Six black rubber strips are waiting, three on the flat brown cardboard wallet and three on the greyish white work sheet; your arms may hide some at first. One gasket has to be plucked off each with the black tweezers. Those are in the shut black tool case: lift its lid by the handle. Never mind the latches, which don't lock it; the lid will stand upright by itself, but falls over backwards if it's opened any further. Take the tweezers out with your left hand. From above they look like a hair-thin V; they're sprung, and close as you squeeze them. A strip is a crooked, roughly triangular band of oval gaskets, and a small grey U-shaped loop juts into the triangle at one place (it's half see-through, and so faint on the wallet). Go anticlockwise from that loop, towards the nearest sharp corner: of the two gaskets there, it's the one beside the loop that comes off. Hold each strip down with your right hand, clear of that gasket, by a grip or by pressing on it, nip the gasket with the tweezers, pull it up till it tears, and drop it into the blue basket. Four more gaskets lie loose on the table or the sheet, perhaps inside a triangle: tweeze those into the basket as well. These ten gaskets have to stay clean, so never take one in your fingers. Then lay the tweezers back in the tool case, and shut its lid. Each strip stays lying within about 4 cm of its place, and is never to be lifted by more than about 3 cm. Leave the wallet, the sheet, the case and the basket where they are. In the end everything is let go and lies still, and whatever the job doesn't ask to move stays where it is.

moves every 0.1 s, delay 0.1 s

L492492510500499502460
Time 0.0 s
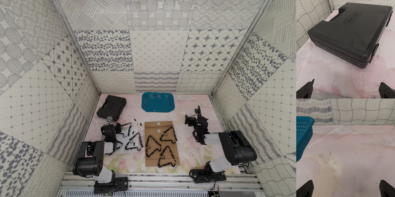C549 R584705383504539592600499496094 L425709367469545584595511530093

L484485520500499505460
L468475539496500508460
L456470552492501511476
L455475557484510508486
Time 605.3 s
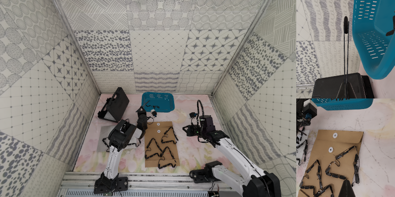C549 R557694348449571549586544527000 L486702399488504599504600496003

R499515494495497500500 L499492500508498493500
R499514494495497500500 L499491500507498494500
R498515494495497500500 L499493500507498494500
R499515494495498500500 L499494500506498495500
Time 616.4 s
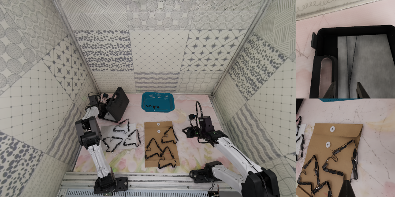C549 R557698347448573544585545527000 L407702411517568571596505471030

L491385508540519515500
L505381506540520520500
L521379505538518525500
L531379504537515528500
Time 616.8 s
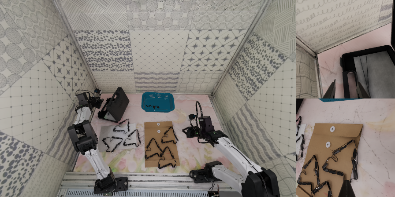C549 R557698347448573544585545527000 L403678412521548585589527463030

L545387504533510530500
L555396504529505531500
L562413501523496530500
L562427499519489529500
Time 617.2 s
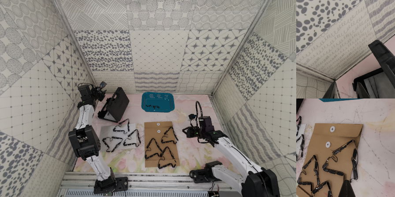C549 R557698347448573544585545527000 L422653413520532592574557464030

L558454493513480527500
L551476490508472526500
L528518491500468525500
L507546496495466523500
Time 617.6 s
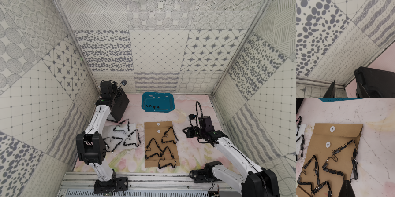C549 R557698347448573544585545527000 L451652411501533594560575473030

L480552499495469518500
L465549504497474514500
L467532506500482509500
L475514507504489505500
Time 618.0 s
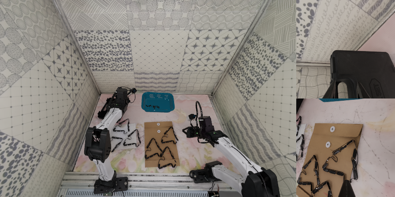C549 R557698347448573544585545527000 L448675410473544586551582474030

L482494508508493502500
L487485507509495501500
L492483507508497501500
L494485506507498500500
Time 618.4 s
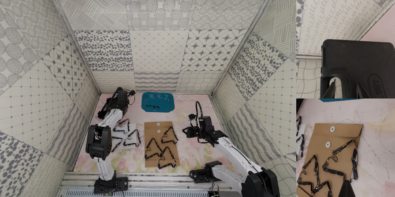C549 R557698347448573544585545527000 L445677410468543585551583477030

L495485506507498500500
L495486506507498500500
L495487506506499500500
L496491504504499500500
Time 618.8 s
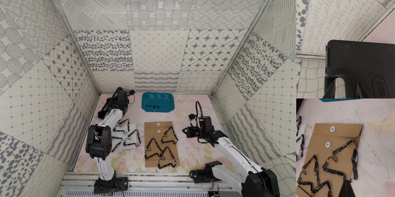C549 R557698347448573544585545527000 L445675411467540586551584481030

L498494503
L500496502
L501498501
L501498501
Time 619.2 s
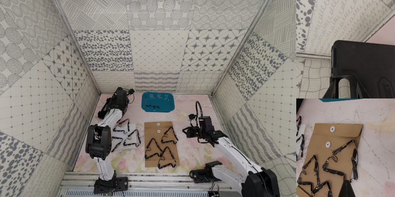C549 R557698347448573544585545527000 L444674412467538586551584483030

L501498501
L501498501
L501498501
hold
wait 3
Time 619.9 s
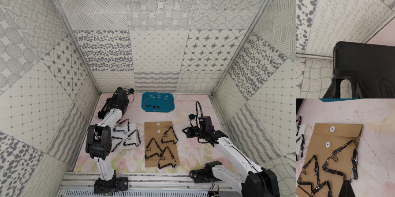C549 R557698347448573544585545527000 L444673412467537587551584483030

hold
L496500497499497503500
L491499495499494506500
L481498493499490509500
L472497492498488510500
L470498493498489508500
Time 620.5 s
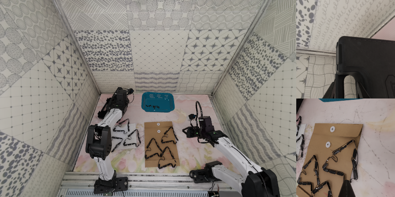C549 R557698347448573544585545527000 L440673411459536584546587486030

L471499494499491505500
L476500496499493503500
L481501497500495502500
L490501498500497501500
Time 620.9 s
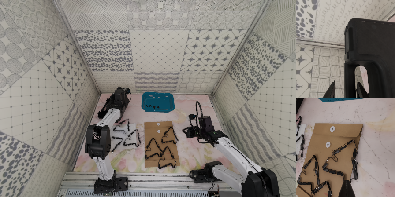C549 R557698347448573544585545527000 L433672410451534580544589488030

L493501498
L494501498500498500492
L494501498500498500492
L495501498500498500484
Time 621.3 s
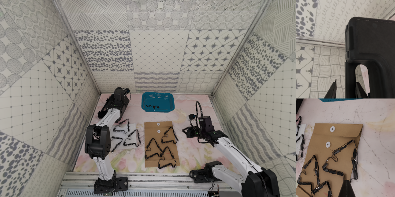C549 R557698347448573544585545527000 L433672410451534580544589488023

L495501498500498500486
L495501498500498500489
L497501499500499500492
L498501499500499500495
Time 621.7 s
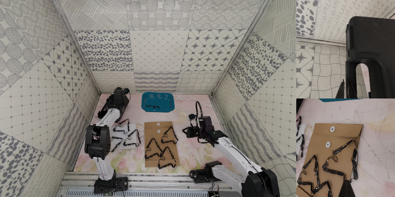C549 R557698347448573544585545527000 L432672410450534579544589489000

hold
hold
hold
hold
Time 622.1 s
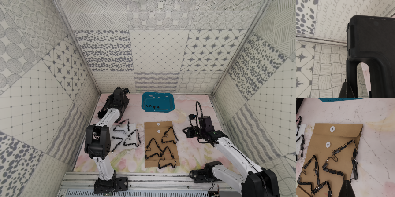C549 R557698347448573544585545527000 L431672410449534579544589489000

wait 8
L506501500500502500500
L511500501
L515502501499503500532
L516502502499504500532
L514505502499504500521
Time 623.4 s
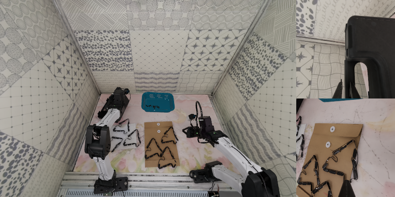C549 R557698347448573544585545527000 L433673410450534580544589489031

L510507503498503500500
L507509503498502500500
L507509503498502500500
L507506502
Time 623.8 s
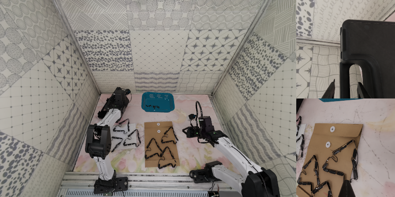C549 R557698347448573544585545527000 L434675410450535579543589487032

L507502502
L507501502
L507501502
L507501502
L506501501
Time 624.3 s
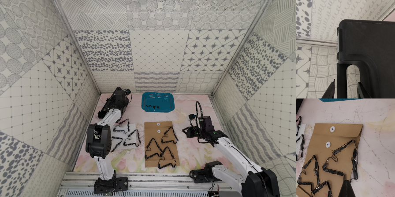C549 R557698347448573544585545527000 L435675410451536579543589487032

L504500501
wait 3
L494499500500499500500
L488499499500496500500
L483499498500495500500
L481499498500495500500
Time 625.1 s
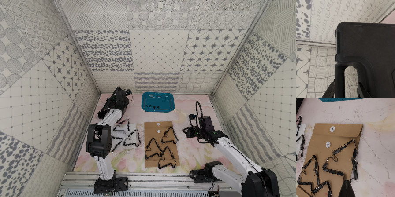C549 R557698347448573544585545527000 L435676410451536580543589486032

L479498498500495500500
L480498498500495501500
L486498498500496501500
L491498499
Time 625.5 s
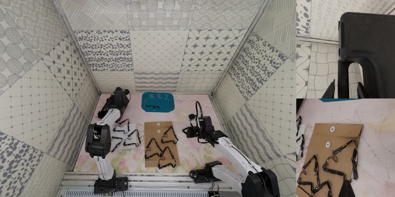C549 R557698347448573544585545527000 L431676410449536578544589488032

L493498499500497500492
L493498499500497500492
L493498499500497501484
L493497499500498501485
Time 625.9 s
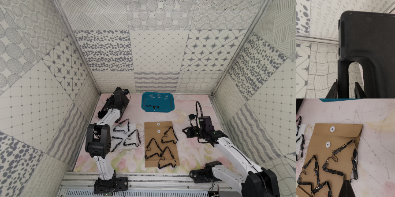C549 R557698347448573544585545527000 L431676410448536578544589489019

L494499498500498501488
L494500498499499501489
L495499498499499501493
L495499498499499501493
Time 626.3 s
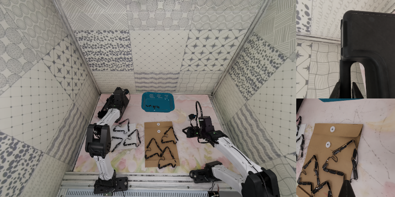C549 R557698347448573544585545527000 L430675410448535578544589489017

L497499499499499501493
L498499499
hold
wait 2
L497501500500500500490
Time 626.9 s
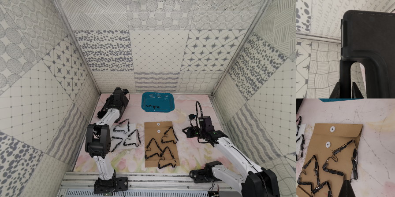C549 R557698347448573544585545527000 L429675410447536577544589489017

L496504500500501498490
L492506502501503496490
L490507504501504494490
L488509506501507491490
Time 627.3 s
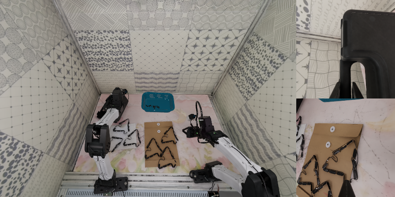C549 R557698347448573544585545527000 L426676410448537577546588489017

L488512507502508488490
L487515509501510481490
L487517510500511474490
L489519512499509473490
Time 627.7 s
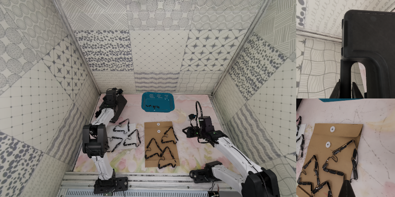C549 R557698347448573544585545527000 L418678411456543578555582486017

L493520513499508473490
L498520513499507475490
L500520512499506475490
L501521512498506474490
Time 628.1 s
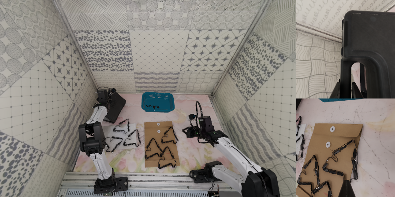C549 R557698347448573544585545527000 L409683413466554577570569482017

L501522512498505474490
L502524512498505474490
L503524511499504474490
L504524511499504473490
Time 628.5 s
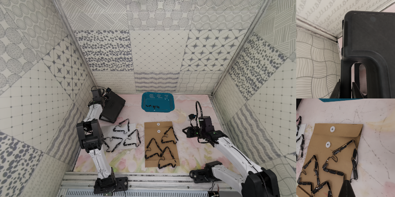C549 R557698347448573544585545527000 L403689415476564573581555479017

L506524511499504473490
L508525511499505473490
L509525511499505473490
L511525511499504473490
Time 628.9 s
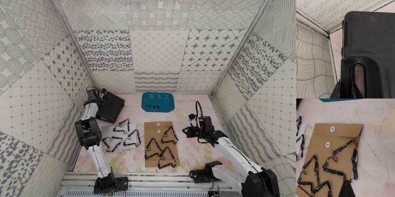C549 R557698347448573544585545527000 L397696417488571570590538477017

L512524511499504474490
L514523511500504475490
L515522510500504476490
L516520510501504477490
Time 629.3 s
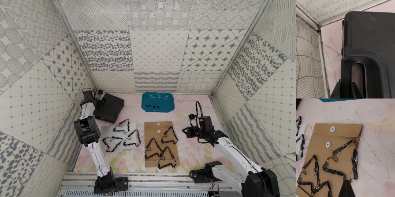C549 R557698347448573544585545527000 L394704418499575566595521477017

L517520510501505478490
L518517510501505479490
L519516510501505480490
L519512510502505482490
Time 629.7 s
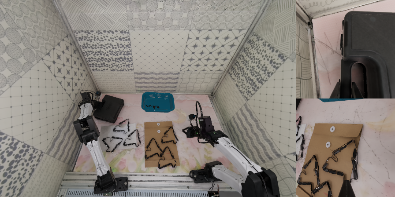C549 R557698347448573544585545527000 L392710418510577563597506477017

L519509509503505484490
L519507509503505486490
L519505509503505487490
L519504509504505487490
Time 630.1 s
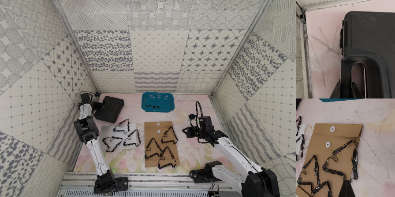C549 R557698347448573544585545527000 L392714418515578561597499478017

L519503509504505488490
L518501509505504489490
L518501509505504489490
L518500509505504489490
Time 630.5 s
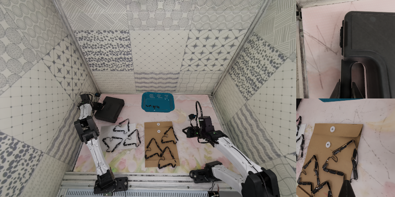C549 R557698347448573544585545527000 L392715418517578561597497478017

L518500509505504489490
L518500509505504489490
L518500509505505489490
L518500509505505490490
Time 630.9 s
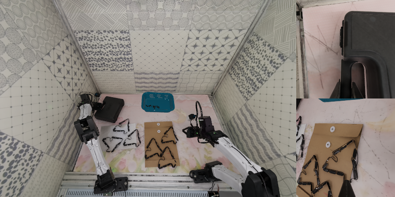C549 R557698347448573544585545527000 L391715419517577561598495479017

L517501507504505491490
L517502506504505492490
L516502505503505493490
L515503504502505494490
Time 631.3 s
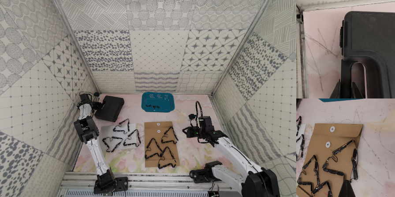C549 R557698347448573544585545527000 L392714420520575563597493478017

L514505502501504494490
L513505501501504495490
L511506500500503496490
L509508499499502497490
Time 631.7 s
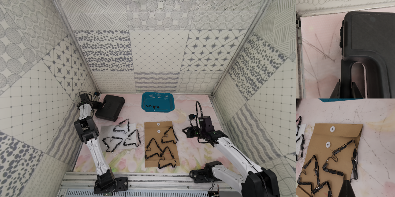C549 R557698347448573544585545527000 L393713421523572565596491475017

L508509498498501498490
L507509497497501498490
L506510497497501499490
L506510496497501499490
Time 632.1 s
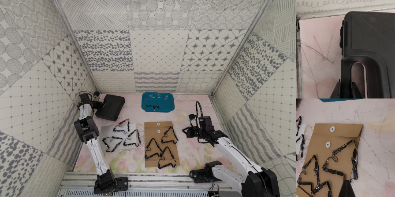C549 R557698347448573544585545527000 L394712421525572565596490475017

L506510496497501499490
L506510497497501499490
L506510496497501499490
L506510497497501499490
L507510496497501498490
L508510496496501497490
L510511496496501495490
L511511495495501494490
L512512495495501493490
L513512494494501493490
L513513493494500493490
L512514493493500493490
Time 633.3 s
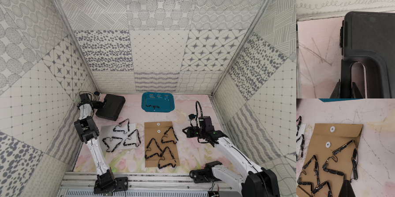C549 R557698347448573544585545527000 L394712422527570566596488474017

L512514493493500494490
L511514492493500494490
L510514492493500495490
L510515492493500495490
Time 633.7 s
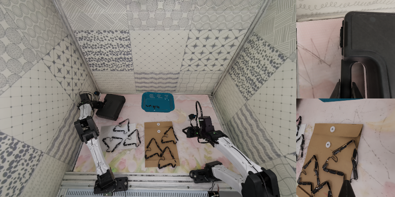C549 R557698347448573544585545527000 L395712422528570566596486474017

L510515492493500495490
L510515492493500496490
L510515492493500496490
L509515491493500496490
L509515491493500496490
L509515491493500496490
L509515491493500496490
L510515491493500496490
L510515491493500496490
L510516491493500496490
L510518491493501496490
L511519491493501496490
L512520491493501496490
L512521491493501496490
L512522491493501496490
L512522491493501496490
L512522491493501496490
L512522491493501497490
L512522491493501497490
L512522491493501496490
L512522491493501496490
L512522491493501497490
L512522491493501497490
L512522491493501497490
L512522491493501496490
L512522491493501496490
L512522491493501497490
L512522491493501497490
L500500500500500500490
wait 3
L500501500500500500509
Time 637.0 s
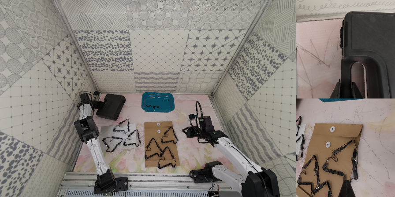C549 R557698347448573544585545527000 L395712422529569566595485474017

hold
hold
L496499499
L489494496499498505500
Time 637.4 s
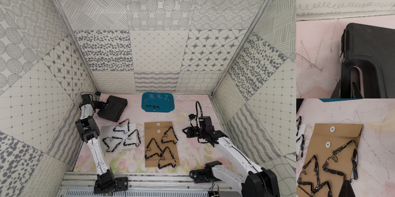C549 R557698347448573544585545527000 L398714423533567566594481472016

L489494496499498505500
L489494496499498505500
L491494496499498505500
L492495496499498505500
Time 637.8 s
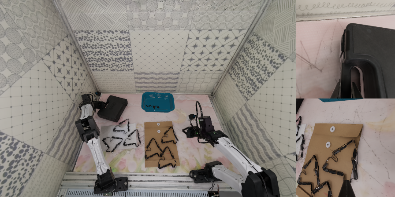C549 R557698347448573544585545527000 L398714423533567566594481472016

L492495497499498504514
L493495497499498503507
L495494498
L497494499
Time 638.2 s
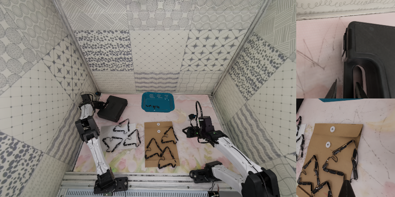C549 R557698347448573544585545527000 L397714422530570565595484473023

L497494500
L497494501
L498494501
L498494502
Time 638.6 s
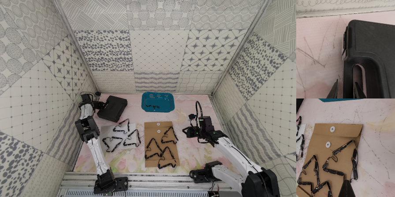C549 R557698347448573544585545527000 L397714422530570565595484474023

L499494502
L500494502
L500495502
L501495503
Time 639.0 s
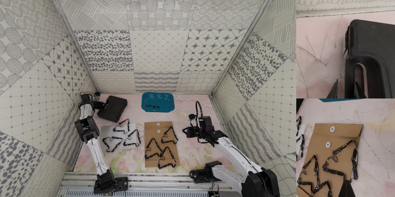C549 R557698347448573544585545527000 L396714421529570565595484474023

L502495503
L502495503
L502496503
L502496503
L502496503
L502496503
L502496502
L502497502
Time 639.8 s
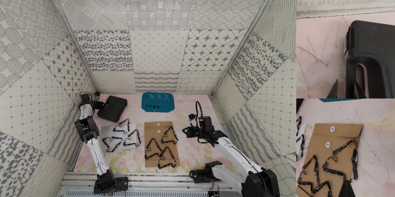C549 R557698347448573544585545527000 L396713422529570565595485474023

L502497501
L502498501
L502499501
hold
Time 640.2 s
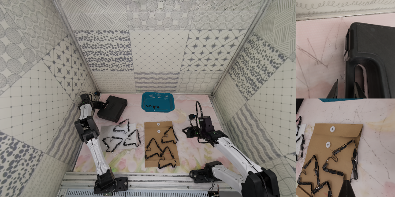C549 R557698347448573544585545527000 L396713422529569566595485474023

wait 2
L499480501503500502500
L498460502507500504500
L498439502510500506500
L499426501512500506500
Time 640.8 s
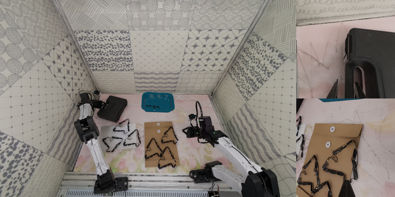C549 R557698347448573544585545527000 L396704423528566569596488473023

L519446490503500503500
L538472479494499498500
L556501465483499494500
L565520457476498492500
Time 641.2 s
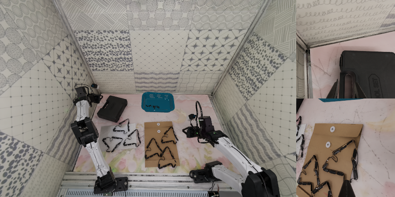C549 R557698347448573544585545527000 L404685418528563572595491471023

L561524450474497492517
L554522444473495492517
L546517439475494494510
L542513436476493496500
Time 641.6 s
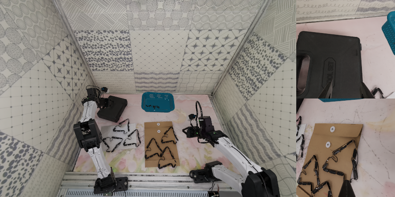C549 R557698347448573544585545527000 L426688402535575556593475474040

L537518431477491499500
L532524429477490503500
L519539429476489510500
L508550432476489516500
